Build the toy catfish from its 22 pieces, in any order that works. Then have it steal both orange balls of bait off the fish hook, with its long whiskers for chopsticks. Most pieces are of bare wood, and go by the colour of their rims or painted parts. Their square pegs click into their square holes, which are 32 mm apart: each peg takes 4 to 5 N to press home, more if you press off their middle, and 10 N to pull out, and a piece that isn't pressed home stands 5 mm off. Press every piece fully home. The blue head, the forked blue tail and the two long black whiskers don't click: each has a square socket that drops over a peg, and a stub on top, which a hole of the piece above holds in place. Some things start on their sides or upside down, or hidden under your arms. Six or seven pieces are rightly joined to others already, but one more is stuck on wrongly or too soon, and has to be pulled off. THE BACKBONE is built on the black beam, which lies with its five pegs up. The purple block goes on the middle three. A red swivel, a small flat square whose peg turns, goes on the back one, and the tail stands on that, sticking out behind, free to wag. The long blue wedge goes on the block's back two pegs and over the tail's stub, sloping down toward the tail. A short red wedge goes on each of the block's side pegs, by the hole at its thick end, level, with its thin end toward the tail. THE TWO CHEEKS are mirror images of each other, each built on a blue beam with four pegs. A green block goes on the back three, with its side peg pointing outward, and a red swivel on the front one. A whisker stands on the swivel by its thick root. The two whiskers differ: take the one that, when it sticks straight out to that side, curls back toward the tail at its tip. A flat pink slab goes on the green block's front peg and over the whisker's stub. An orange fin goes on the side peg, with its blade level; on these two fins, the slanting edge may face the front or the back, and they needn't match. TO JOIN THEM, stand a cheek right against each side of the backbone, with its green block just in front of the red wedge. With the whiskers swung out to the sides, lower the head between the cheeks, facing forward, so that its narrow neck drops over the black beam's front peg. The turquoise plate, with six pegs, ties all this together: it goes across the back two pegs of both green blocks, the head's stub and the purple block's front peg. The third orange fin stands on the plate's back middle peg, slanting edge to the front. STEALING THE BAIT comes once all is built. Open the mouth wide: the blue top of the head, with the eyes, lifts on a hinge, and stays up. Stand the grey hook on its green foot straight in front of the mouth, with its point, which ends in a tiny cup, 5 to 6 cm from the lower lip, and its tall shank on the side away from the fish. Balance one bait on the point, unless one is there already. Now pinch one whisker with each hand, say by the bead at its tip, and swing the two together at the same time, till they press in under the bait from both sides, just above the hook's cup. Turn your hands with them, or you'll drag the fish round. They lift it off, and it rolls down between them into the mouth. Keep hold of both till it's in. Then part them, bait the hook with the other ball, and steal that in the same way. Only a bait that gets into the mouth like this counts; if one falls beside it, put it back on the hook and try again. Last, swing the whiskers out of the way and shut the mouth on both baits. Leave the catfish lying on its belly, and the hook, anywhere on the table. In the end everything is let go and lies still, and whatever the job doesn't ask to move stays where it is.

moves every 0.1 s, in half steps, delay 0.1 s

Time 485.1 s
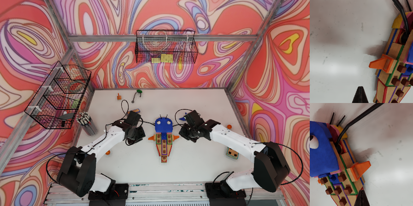C551 R539699350469590530583541462000 L480703344531592522587463531000

R508524481489500491500 L491494495497498506500
R504520485491498493500 L494492501
R503520490493498495500 L496490502
R501518490493498495500 L496490504
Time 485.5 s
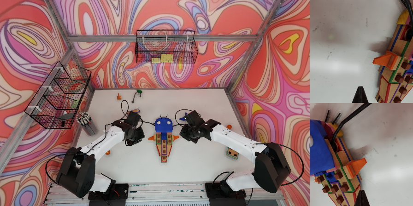C551 R540699349470591529583539461000 L479704343530593521588465532000

R501518490493498495500 L497490506
R501518490493498495500 L497490508
R501518490493498495500 L497490508
R501518490493498495500 L497490508
R501518490493498495500 L497490508
R501518492493498495500 L497490508
R501516494495500495500 L497492506
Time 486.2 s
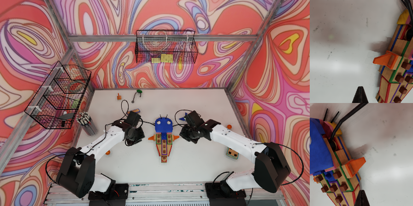C551 R540700349471592527584538461000 L479703344530593521588465532000

R502510498 L498496502
R500506498
R502504500
R502504500
